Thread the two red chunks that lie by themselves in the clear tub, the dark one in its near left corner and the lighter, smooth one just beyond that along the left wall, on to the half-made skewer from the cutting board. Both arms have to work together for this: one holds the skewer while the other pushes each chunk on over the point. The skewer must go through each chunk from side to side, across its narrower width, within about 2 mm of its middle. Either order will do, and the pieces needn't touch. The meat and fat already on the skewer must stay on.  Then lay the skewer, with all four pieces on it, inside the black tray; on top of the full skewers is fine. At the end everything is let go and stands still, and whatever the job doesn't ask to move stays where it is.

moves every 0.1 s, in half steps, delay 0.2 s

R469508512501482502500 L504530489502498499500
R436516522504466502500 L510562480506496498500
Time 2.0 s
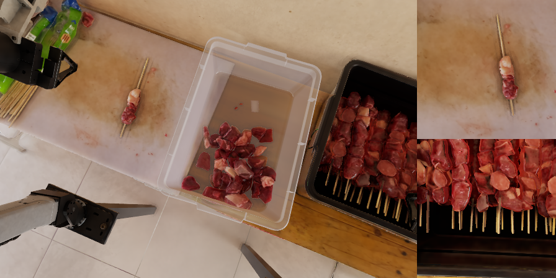C576 R593616245518589543592499462093 L425614315517588545592503461093

R390526538507440502500 L514590466508494497500
R358522549512422503500 L518586468516492495500
R342520555518412504500 L518580478522488493460
R338520559519408505500 L517582486522486493460
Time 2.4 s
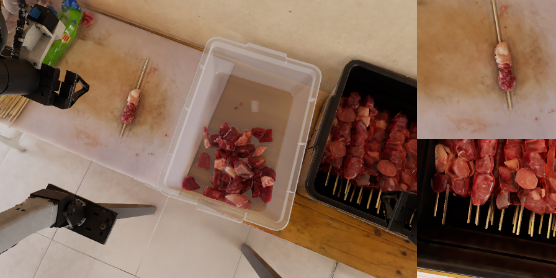C576 R580622250506590544599501485093 L427630308516589543592502461093

R339528561521408507466 L518582491522484493460
R340530562521408507466 L518584491522484493478
R347546562519412508482 L518584491524484491487
R353560562517414509500 L517582489524482491500
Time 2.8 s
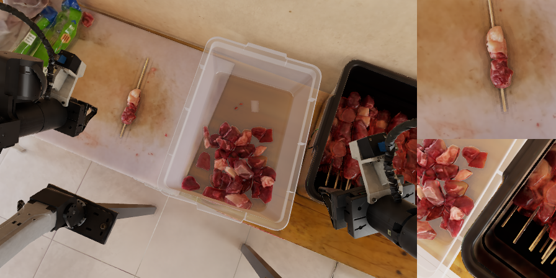C576 R551629260479587545593503538060 L430650301516586548593503464033

R365578558517420509500 L517582489523482490500
R374586556517424509500 L517582489523480490500
R386594552519428511500 L514578492521480491500
R393600549519434511500 L513572494520480490500
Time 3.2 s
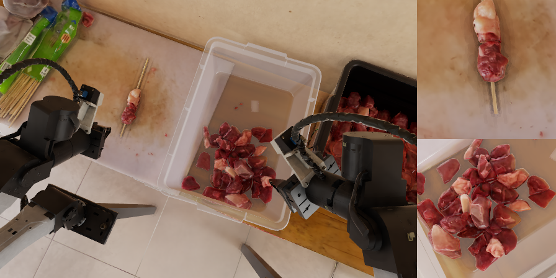C576 R532643267462585535574505568060 L432666295515583553594504466032

R405606544519438511500 L508534507518480491500
R408608542519442511500 L505504516515482490500
R420594538519448511500 L503480523515486490500
R428582531517454512500 L501482517512490493500
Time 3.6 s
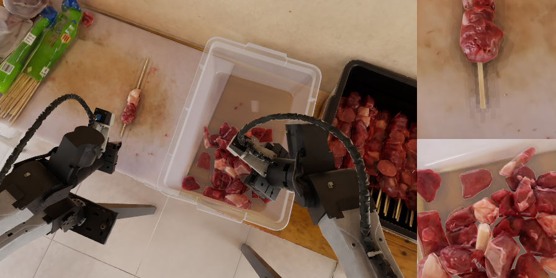C576 R518663273451584524550505587060 L434676292514580558595504470032

R450542521514468512500 L499488511508494497500
R467514513511480511500 L498494507504494499500
R480494503507488509500 L498496504
R483494498503492508500
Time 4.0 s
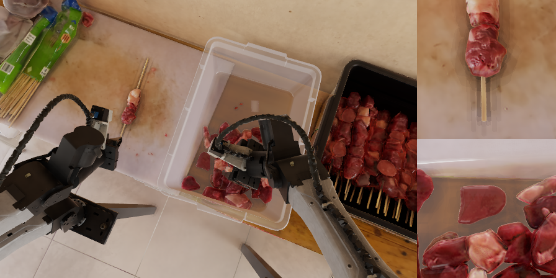C576 R511674278446581520535500594060 L434675294514578561596503474032

R485496491501492507500
R487496490499494506500
R487498490498494504500
R491498492
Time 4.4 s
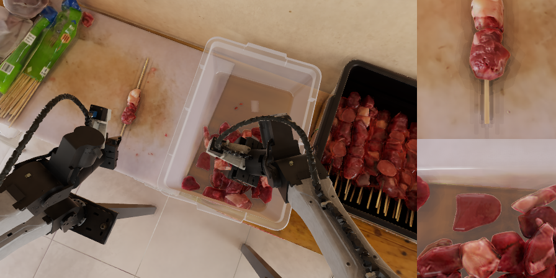C576 R510673279444580521533499594060 L434674294513577562597503475032

R496498495
hold
hold
hold
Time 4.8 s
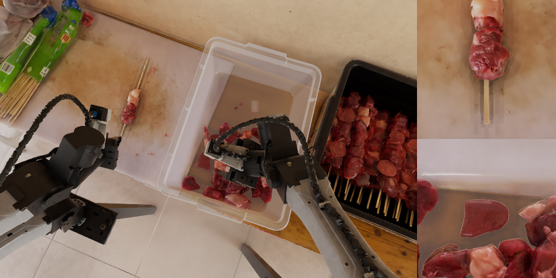C576 R508673278442579520531499595060 L434674294513577562597503475032

R487508503497506500500 L503518510
R472516507498508501500 L505536522
R463526511500510500500 L506548531
R461536515499512498500 L508552532
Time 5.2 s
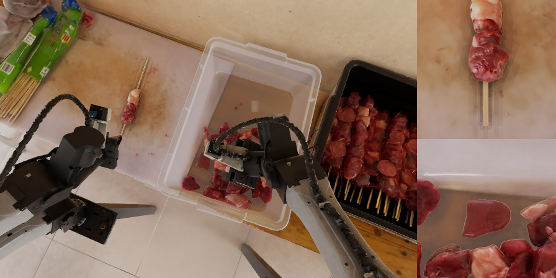C576 R505673277441579519531500595060 L434677296512577562597504476032

R470544521500512497500 L516536536503504495500
R477544526500512497500 L521524537507504492500
R480544526502512496500 L520520535507504492500
R480544526502510496500 L519520534507504492500
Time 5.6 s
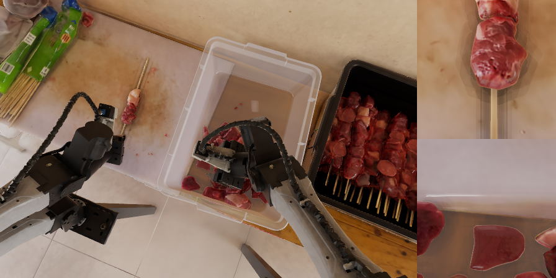C576 R500678278441579519532502595060 L434685299510579560597505477032

R477542526505508496500 L513514523505504493500
R477542526505508496500 L511506514503506495500
R486530524505508496500 L504506502
R496518521506508498500 L502506499
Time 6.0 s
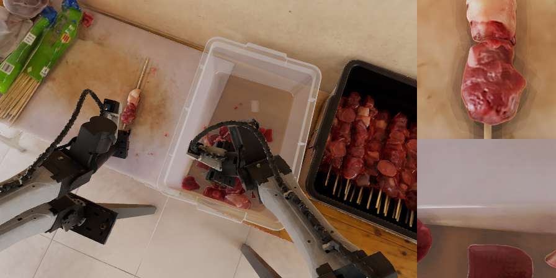C576 R496685279442579519533502594060 L436687303512577563597503477032

R500510516503508498500 L500508497
R501506514503508498500 L498510497
R503508510502506496500 L498510497
R503508510502506496500 L499506496
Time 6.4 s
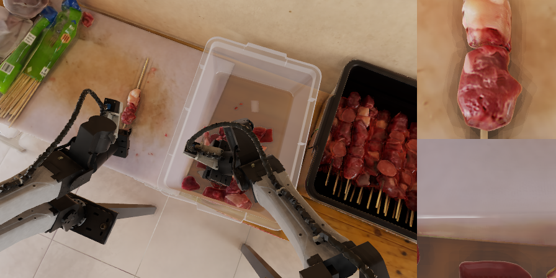C576 R495686280442579520534501594060 L436687304513577563597503476032

R503508510 L499506496
R502506506 L498506494
R501504504 L498506494
L496506495
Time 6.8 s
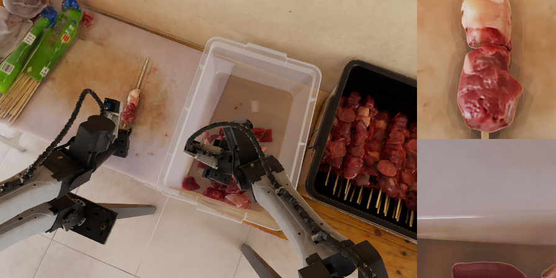C576 R496687281443580522536500593060 L436687304514577563597503475032

L496506495
L496504495
L496504495
L496504495
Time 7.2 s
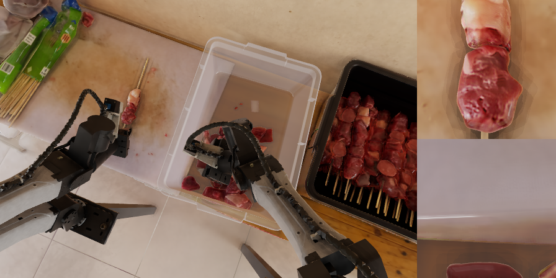C576 R496687282444580522536500593060 L436687304514577563597503475032

L496504495
L498504494
L496502495
R500500500500500500471 L496502495498500501467
R500500500501500502471 L496502495498498501467
R500500500501500502484 L499502496498500501488
R500498500501500502486
R502500499500500500487
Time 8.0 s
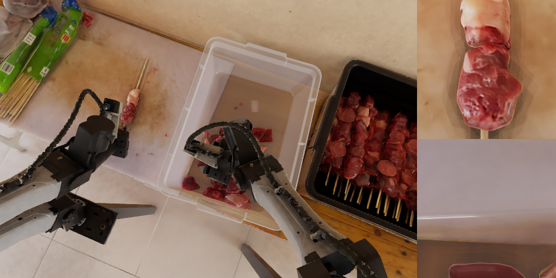C576 R495687282444580522536499593044 L436687304514577563597503475002

R500500497498500501487
R505472496 L502468496
R509442495 L503438495
R519404498501498502490 L511394491499506498498
R524366501507498502490 L522358495501512494498
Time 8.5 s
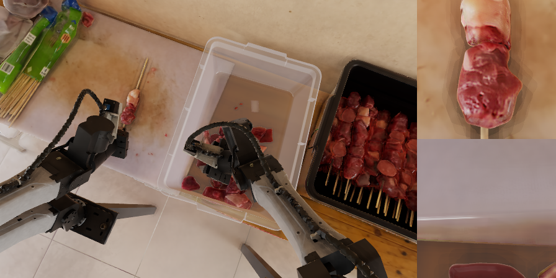C576 R496687281444580521536501593044 L435686301512579560597504475002

R541342513519494505490 L538340490501532489498
R556342517525490506490 L546344474497550487498
R577362521534484504490 L553366458490572487498
R589378526541478503490 L558380451488586484498
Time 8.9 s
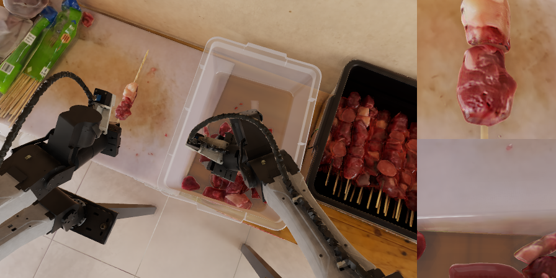C576 R501668284443578527536495593044 L439664300522579557593500464002

R599390532554472504490 L567394450488598481498
R603390541562468505490 L576402448490606477498
R603386544571464506490 L580410447492610473498
R598380547576462506490 L579414445495610471498
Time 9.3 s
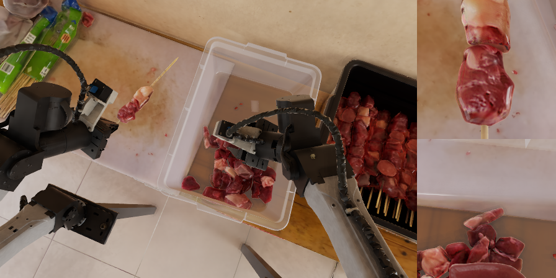C576 R520653293440569540530474592044 L447649292547583529568486428002

R553390532568464505490 L570422453498598468498
R508404519558468505490 L561426457502586468498
R479432506539474505490 L543442474506558472498
R477444500528480503490 L530454486510536477498
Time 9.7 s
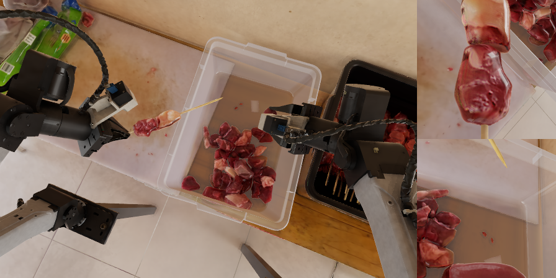C576 R532643299434557549522452585044 L456643286559580499534474410002

R486454498520488502490 L522462498512520480498
R490458497514492502490 L521464507512512483498
R490460497514494502490 L520464512513508484498
R493460498511494501490 L521466517513506484498
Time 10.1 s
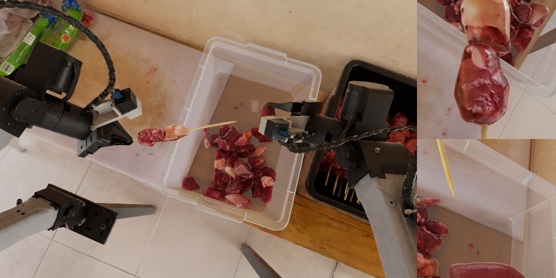C576 R530641300431553549518447583044 L457642282562578490521471407002

R493462498511496501490 L518472514512504486498
R496468498508498501490 L513484510508502491498
R496482495 L508492507505500493498
R499496498 L505494506
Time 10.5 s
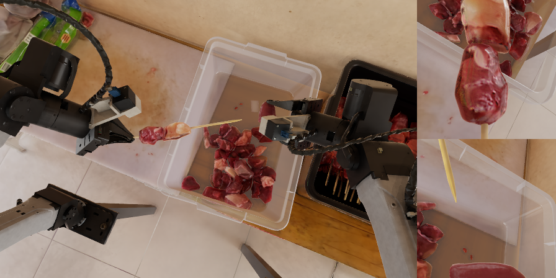C576 R529636300429550550516443580044 L460638284566575491517473405002

R500504500 L501496504
R501506502
R501506502
R501506502
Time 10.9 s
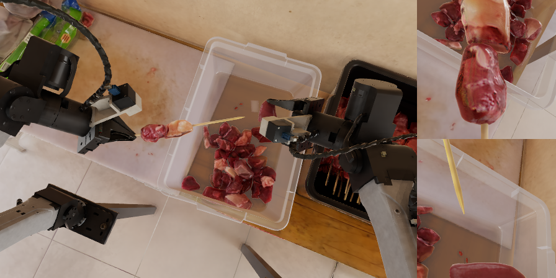C576 R528635300429549550516442580044 L460638284567574492516475405002

R501506502
R501506502
R501506502
R501506502
R501506502
R501504502
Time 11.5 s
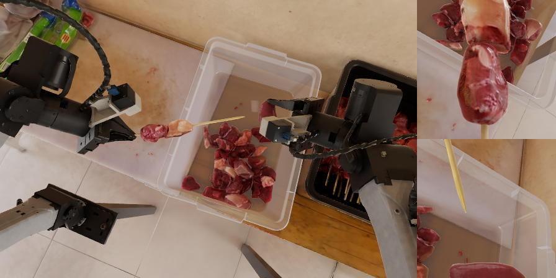C576 R528635300429549550516442580044 L460637284567574492516475405002

R492500499
R483494495499498498490
R474490493
R474486493
R485490494
R496490495
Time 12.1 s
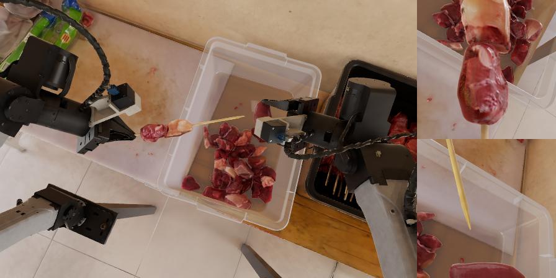C576 R524634299428550548514443581044 L460637284567574492517475405002

R506488498
R506488498
R506488498
R505488496
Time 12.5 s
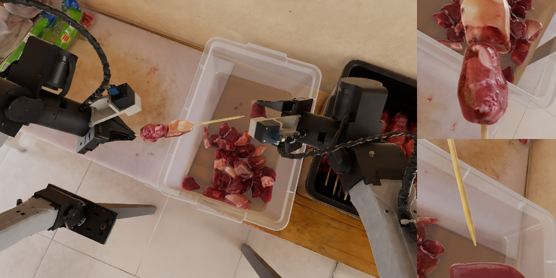C576 R523635299428550548515444581044 L460637284567574492517475405002

R505488496
R503492498
hold
R503506500
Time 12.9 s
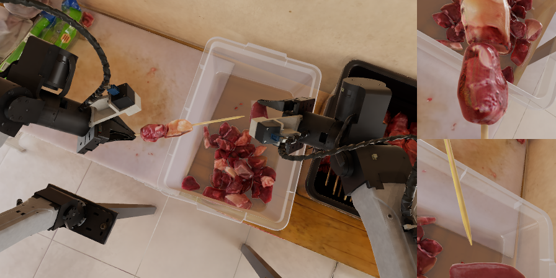C576 R523632298429550549515442580044 L460637284567574492517475405002

R503506500
R502506499
R500506500
R500506500
R500506500
R500506500
R500504500
R500506500
R500504500
R500504500
R497506500
R496506501
R496506501
R498504501
R498504501
R498504501
R498504501
R498504501
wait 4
R490502500
R483504498
R476502496
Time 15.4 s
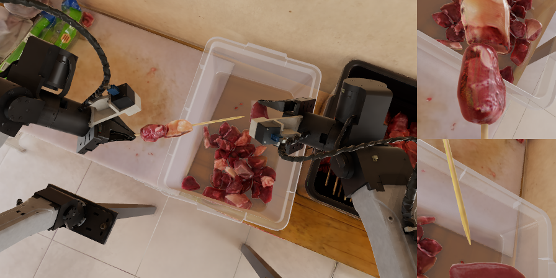C576 R523633298429550549515442580044 L460637284567574492517475405002

R475498497
R475492497
R472490497
R479488496
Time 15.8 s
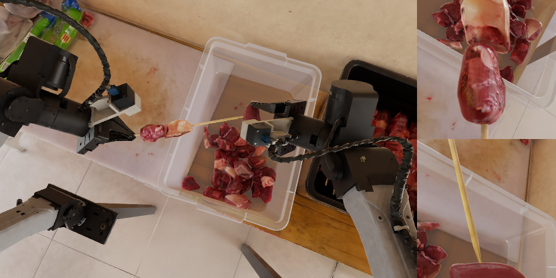C576 R518635298429551548514443581044 L460638284567574492517475405002

R489486496
R496482495 L504498502
R502482496 L504498502
R502482496 L504498502
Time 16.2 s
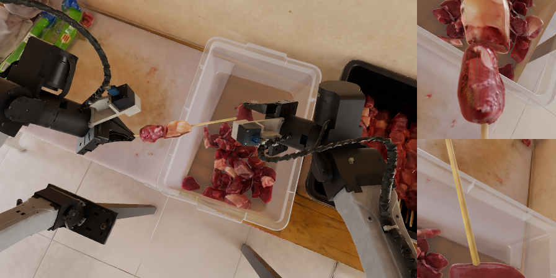C576 R516636298429551548515444581044 L460638284566575492517475405002

R501482494 L504498502
R501484494 L503498500
R499486496
R500490497
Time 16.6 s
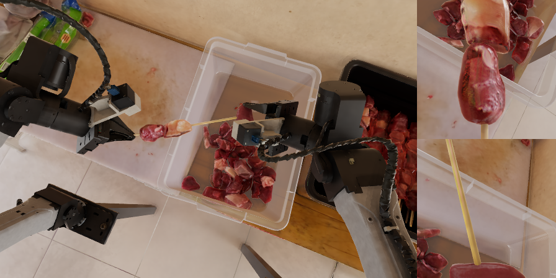C576 R516635298429551549515443581044 L460638284567574493517475405002

R499494498
hold
hold
hold
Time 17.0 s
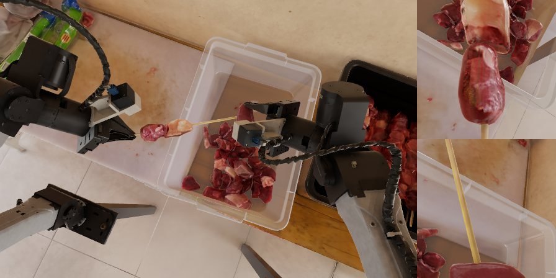C576 R517634297430551550515442580044 L460637284567574493517475405002

R478498495
R455498492
R439498490
R429498487
R424496488
R418492486502494503490 L504498502
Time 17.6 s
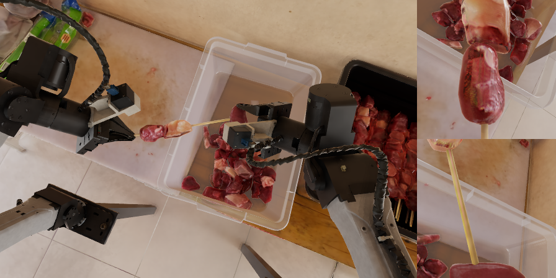C576 R511635297432552551515442580044 L460638284567574492517474405002

R415490486504494505490 L506498501
R416490484504494505490 L505498503
R439490490502494506490 L505498503
R459490494502496506490 L504498505
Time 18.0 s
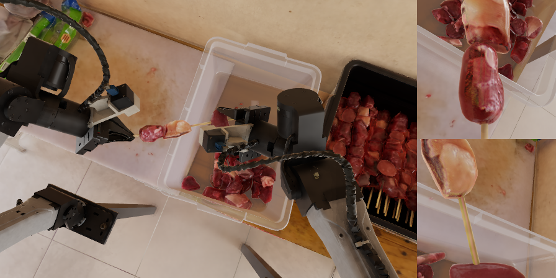C576 R499635295432553550514442581044 L459638284566574492517474405002

R476492496502496506490 L504498505
R480492498504494505490 L502498503
R482496496502494503490
R483496495502494503490
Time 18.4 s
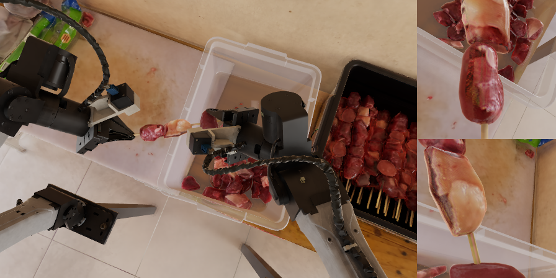C576 R497634295432552551515442580044 L460637285567574493517475405002

R485498494500494503490
R489498496
R492498496
R493500498
